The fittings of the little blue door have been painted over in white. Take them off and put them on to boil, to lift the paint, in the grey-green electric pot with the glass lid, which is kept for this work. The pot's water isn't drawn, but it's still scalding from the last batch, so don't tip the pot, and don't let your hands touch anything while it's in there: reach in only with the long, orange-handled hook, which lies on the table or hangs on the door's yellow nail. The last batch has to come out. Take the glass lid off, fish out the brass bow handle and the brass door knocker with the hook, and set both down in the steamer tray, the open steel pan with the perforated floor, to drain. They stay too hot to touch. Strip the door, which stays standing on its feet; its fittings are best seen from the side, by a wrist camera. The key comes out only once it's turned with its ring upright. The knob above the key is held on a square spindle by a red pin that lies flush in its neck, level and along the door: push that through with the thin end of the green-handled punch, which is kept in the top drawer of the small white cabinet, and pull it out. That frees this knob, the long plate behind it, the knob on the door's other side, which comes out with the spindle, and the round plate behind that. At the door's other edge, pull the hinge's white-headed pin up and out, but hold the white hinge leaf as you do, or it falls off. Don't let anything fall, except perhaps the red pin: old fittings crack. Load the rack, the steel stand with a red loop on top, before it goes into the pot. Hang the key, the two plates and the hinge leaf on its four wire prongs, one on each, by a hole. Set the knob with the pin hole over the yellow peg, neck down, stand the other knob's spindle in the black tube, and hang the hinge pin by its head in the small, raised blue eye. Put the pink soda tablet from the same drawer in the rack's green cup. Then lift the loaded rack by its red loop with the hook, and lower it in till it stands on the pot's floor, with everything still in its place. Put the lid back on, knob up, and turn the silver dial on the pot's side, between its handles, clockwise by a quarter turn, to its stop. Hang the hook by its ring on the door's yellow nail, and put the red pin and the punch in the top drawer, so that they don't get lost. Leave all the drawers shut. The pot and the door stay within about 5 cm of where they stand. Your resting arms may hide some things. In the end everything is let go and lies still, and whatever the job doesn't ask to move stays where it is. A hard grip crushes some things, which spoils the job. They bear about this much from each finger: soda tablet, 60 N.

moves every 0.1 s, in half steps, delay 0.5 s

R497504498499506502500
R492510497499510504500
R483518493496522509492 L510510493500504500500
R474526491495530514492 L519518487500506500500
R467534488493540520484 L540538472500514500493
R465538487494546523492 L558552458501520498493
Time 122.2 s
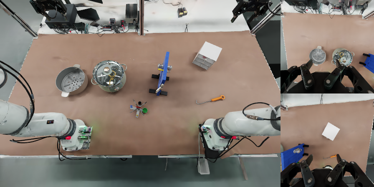C569 R637617404500600496600500499086e636562289 L379616407498600498600502508085e373564292

R465542487495550524485 L576566439503526500486
R466542485495552524493 L587574425504528498493
R466540483495552524485 L592580414502530497491
R465536477494554523492 L593584409504532495500
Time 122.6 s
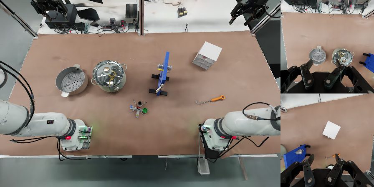C569 R634619403496600494599503490078e636562289 L380618407498600497600502507085e373564292

R463532473494554523485 L590586410504532495500
R462530470494552523493 L589586411505534496500
R463530469494552523486 L589584411505532496500
R465530467494552523492 L589584414504532495500
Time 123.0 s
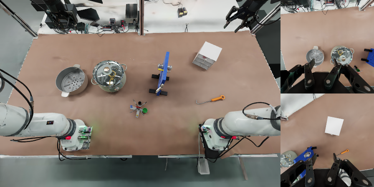C569 R629627402483598492593513466062e636562288 L392628402498600497600502495071e375562287

R465530467491552523485 L588582416504532495500
R465530467491552523492 L587580417504532495500
R465530470488550523485 L578572426504530495500
R465530470486550522493 L572564431504528498500
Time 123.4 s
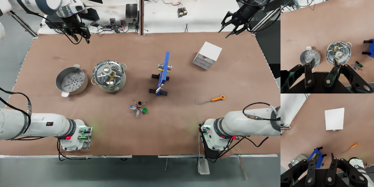C569 R623633400471595492580520443046e636561286 L407642391498600497598501479069e377561279

R466530473484550523491 L554546445504522498500
R466530473484550523500 L542532456504518495500
R466530473481548523500 L520514472504510495500
R466528473481548523500 L507502483502506497500
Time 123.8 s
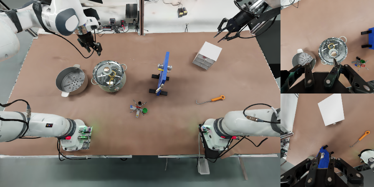C569 R617640398459591495561523424031e636561283 L422656380499600498593501464069e379560274

R467528474478548524500 L501494488
R467528474478546524500 L500490490
R467526474477546525500 L500490490
R467526474475544524500 L500490490
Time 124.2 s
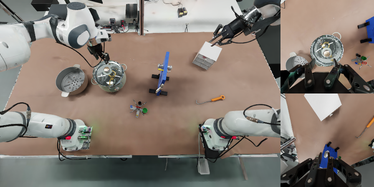C569 R611647395448586497539520410022e636560281 L431665373498600499589501454069e380560273

R469526475472544524500 L500490490
R468528477472544524500 L500490490
R468528479471542526500 L500492490
R467530481470540525500 L500494493
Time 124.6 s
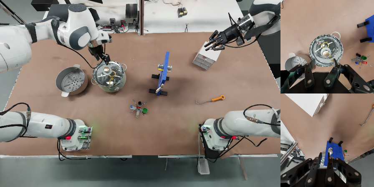C569 R606653392438579499517511402022e636560281 L431666373498600499588501453069e380560273

R467532484467540525500 L501498496
R468536487467538525500
R465540490464536526500
R464542491464534526500 L502504501
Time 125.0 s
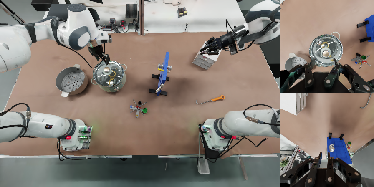C569 R600659389429570501496497400022e636560281 L431665372499600499588500452069e380560272

R463544493461532526500 L502504501
R461544492461530526500 L502502501
R461542492458528527500
R461540489458528527500
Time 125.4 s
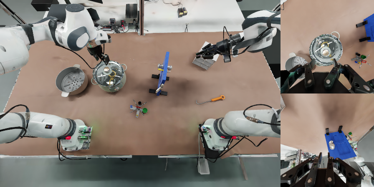C569 R595664386420560504479479404022e636560281 L431664371499600500588500452069e380560270

R459536488457526528500
R459536488458524531500
R459536488458522531500
R459536488456520530500
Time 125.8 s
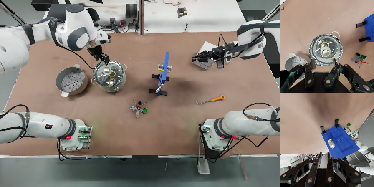C569 R590671383414551507469459414022e636561286 L431664371500600500588500452069e380560270

R458538490455518532500
R458538490455516532500
R457538491455516532500
R457538491454516533500
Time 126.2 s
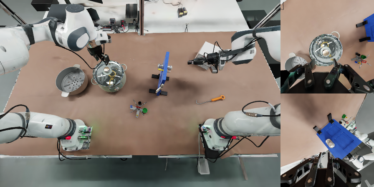C569 R584677381409540508466438429022e637563293 L431664371500600500588500452069e380560270

R457538491454516533500
R459538492454516533500
R460538493454516533500
R462538495454516533500
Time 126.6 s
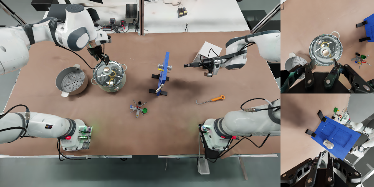C569 R579683378405529509471420448022e637567302 L431664371500600500588500452069e380560270

R465534497456514530500
R468532499459514529500
R475522504468512524500
R480514508475510521500
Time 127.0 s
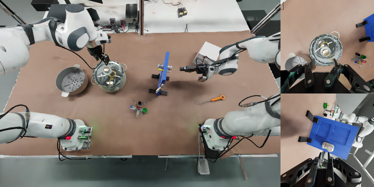C569 R573690375402516511481407470022e638572312 L431664371500600500588500452069e380560270

R489504512484508515500
R494496515490506510500
R498492516495504506500
R500490517496504505500
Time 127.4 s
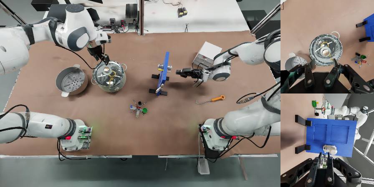C569 R567696373401506515493401491022e638579321 L431664371500600500588500452069e380560270

R499488514496504505500
R499490512496504505500
R499490512496504505500
R499490512496504505500
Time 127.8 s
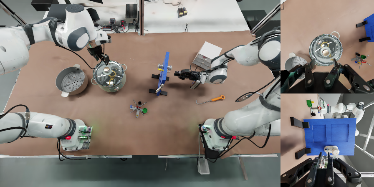C569 R566698372401502517498400498022e638582325 L431664371500600500588500452069e380560270

R499490512496504505500
R499490512496504505500
R500490510496504505500
R499492509
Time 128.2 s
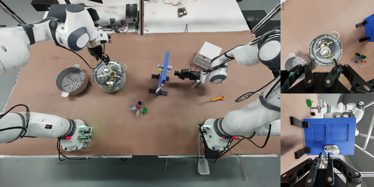C569 R566698372401502517498400499022e639582326 L431664371500600500588500452069e380560270

R501494506
R499496504
R500496503
R500498503
R500498503
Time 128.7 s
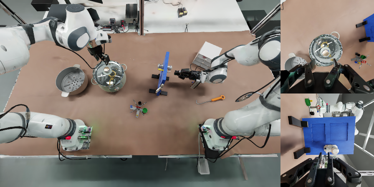C569 R566698373402501518499400500022e639582325 L431664372500600500588500452069e380560270

R500498503
R499498502
R499498502
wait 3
L500516500
L500530500
L499552502
L499570502
L497580500
L496578499
L494556501
L494546501
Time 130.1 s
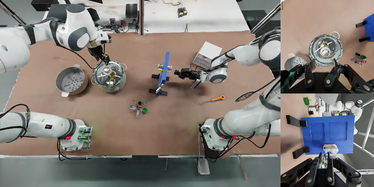C569 R566697374402500519500400500022e639582325 L431666372500600499588500452069e380560271

L494538501
L492536501505500504500
L492534501505500504500
L490532500504500505500
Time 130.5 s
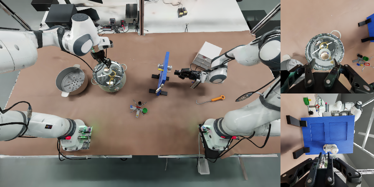C569 R566697374402500519500400500022e639583326 L432676372501600498588498452069e381560276

L490528500505500506500
L492524501505500506500
L490524503505500506500
L489524502505500506500
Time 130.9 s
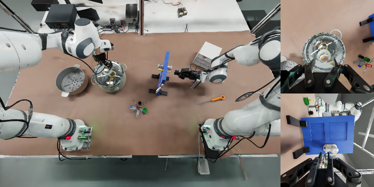C569 R566697374402500519500400500022e639583326 L432681372502600498588497452069e381561279

L489522502505500506500
L490516500505500506500
L489512502505500506500
L489508502505500506500
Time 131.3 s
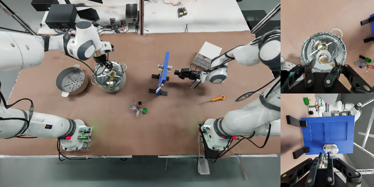C569 R566697374402500519500400500022e639583326 L432684372503600497588496452069e381561281

L489508502505500506500
L489508502505500506500
L489508502505500506500
L489508502505500506500
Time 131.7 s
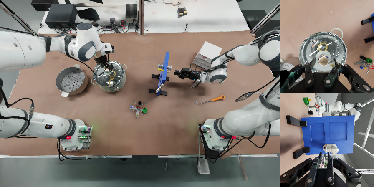C569 R566697374402500519500400500022e639583326 L432686372503600497588496452069e381561282

L492506501505500506500
L496504499
hold
hold
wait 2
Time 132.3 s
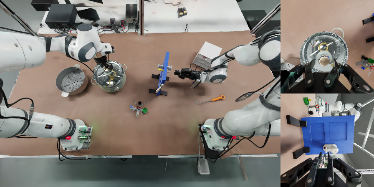C569 R566697374402500519500400500022e639583326 L431687372501600499588498452069e381562282

L498498499500498500460
L498498499500498500460
L497498500500500500460
L497498500500500500460
L498498499500500500460
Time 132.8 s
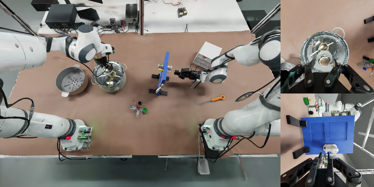C569 R566697374402500519500400500022e639583326 L431688372500600500587500452069e382562282

L498498499500500500460
L498498499500500500460
hold
hold
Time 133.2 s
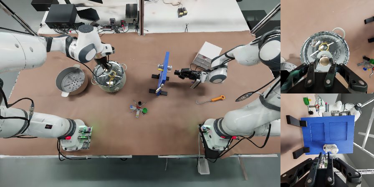C569 R566697374402500519500400500022e639583326 L431688372500600500588500452048e382561282

hold
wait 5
L498484499
L498468499
L498446499
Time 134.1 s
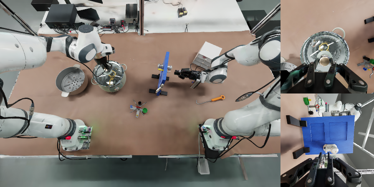C569 R566697374402500519500400500022e639583326 L431688372500600500588500452048e382561282

L497422500
L494406515
L489392532
L486392567
L481410588
L481446570
L479474576
L479490584496504499490
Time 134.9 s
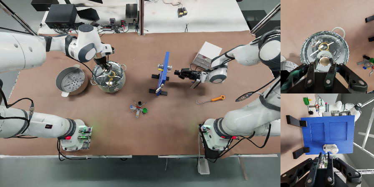C569 R566697374402500519500400500022e639583326 L430686371499600498588500452048e381561281

L480494596496504499490
L479494608496506499490
L477494614497506498490
L477492614497506498490
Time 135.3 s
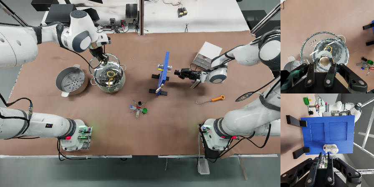C569 R566697374402500519500400500022e639583326 L427674381499600502589501454047e380561280

L474490614496506499490
L475490613497506500490
L476490611
L476490611
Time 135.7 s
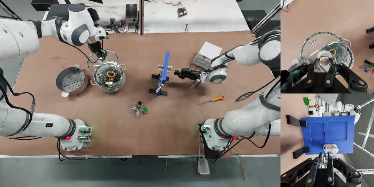C569 R566697374402500519500400500022e639583326 L423675391499600501589501454047e380563288

L473492612
L473492609
L472496610
L472502610
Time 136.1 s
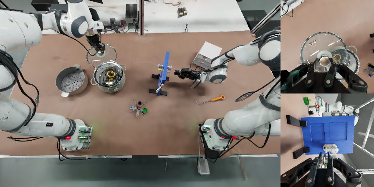C569 R566697374402500519500400500022e639583326 L418675406500600501589501454047e379567299

L479502586
L484514580
L485524575
L486540567
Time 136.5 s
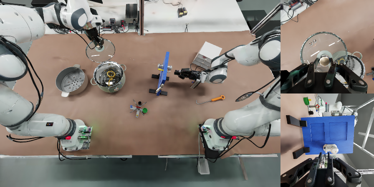C569 R566697374402500519500400500022e639583326 L414675419500600501589500454047e379573309

L485556561
L490574547
L495584538
L499560529
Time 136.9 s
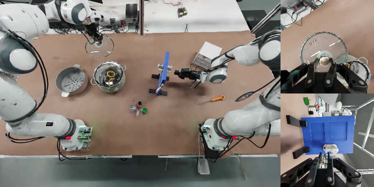C569 R566697374402500519500400500022e639583326 L410677431500600501589500454047e378579318

L501560523
L500562520
L499570519
L498582516
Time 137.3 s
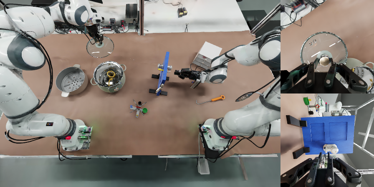C569 R566697374402500519500400500022e639583326 L408687436500600499589500454047e378586325

L498562513
L497558510
L497550510
L497542510
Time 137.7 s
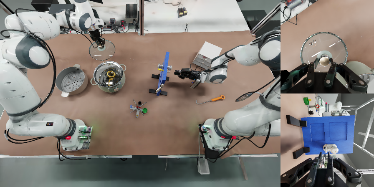C569 R566697374402500519500400500022e639583326 L408698438501600499589499454047e378591329

L499540509
L499536509
L499528509
L497524508
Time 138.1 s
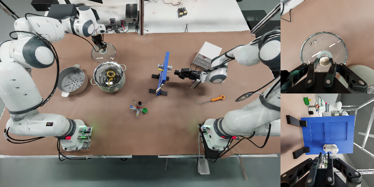C569 R566697374402500519500400500022e639583326 L408709439501600499589498454047e378595333

L497520508
L497518508
L499518509
L499518509
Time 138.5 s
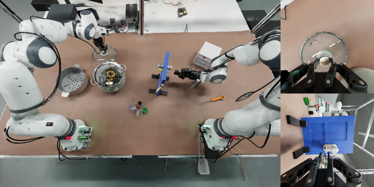C569 R566697374402500519500400500022e639583326 L408715439502600499588498453047e378598335

L499518509
L499512509
L499510509
L499510509
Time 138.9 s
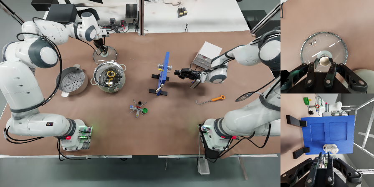C569 R566697374402500519500400500022e639583326 L408718439502600499588498453047e378599335

L499510509
L499510509
L499510509
L499510509
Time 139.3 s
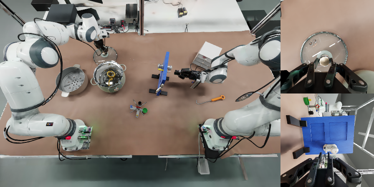C569 R566697374402500519500400500022e639583326 L408719439502600499588498453047e378600336

L497510508
L498510506
L498510506
L496510505
L496510505
L496510505
L496510505
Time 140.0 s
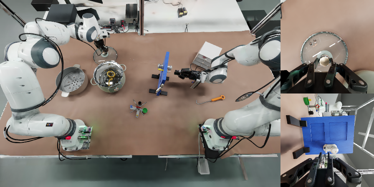C569 R566697374402500519500400500022e639583326 L408719439500600500588500452047e379600336

L496510505
L498510506
L498510506
L499508504
L499508504
L499506504
L500504503
L502502504
L502502504
L502502504
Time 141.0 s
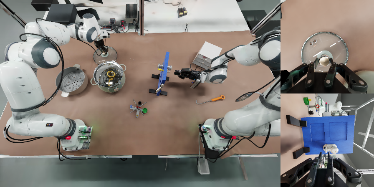C569 R566697374402500519500400500022e639583326 L408720439500600500588500452047e379600336

L502502504500500500519
L502502504500500500519
L502502504500500500519
L503500500498498499513
L504498495
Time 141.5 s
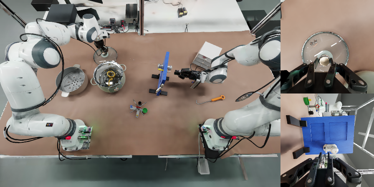C569 R566697374402500519500400500022e639583326 L408720439500600500588500452047e379601336

L500496493
L501496491
L500494490
L501496488
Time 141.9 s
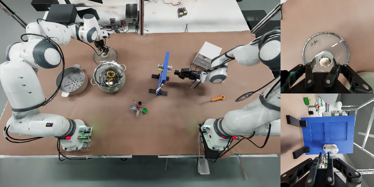C569 R566697374402500519500400500022e639583326 L408721440499600501587501451065e380601336

L501496488
L501496488
L501478488
L501462488
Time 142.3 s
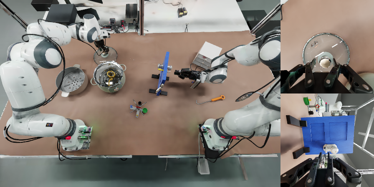C569 R566697374402500519500400500022e639583326 L408721441500600501587501451066e380602337

L501430488
L500402483
L510386463495504494500
L520384445495508489500
L533406417495516479500
L541432392493520473500
L540452376493524468500
L527470398495516476500
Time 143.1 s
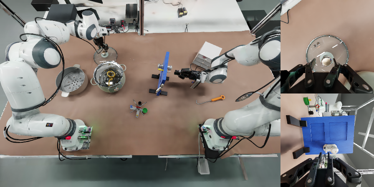C569 R566697374402500519500400500022e639583326 L408714443499600502588502452066e380600335

L527470398498516476494
L533466396497518473494
L544460388497522470495
L529464405499518477500
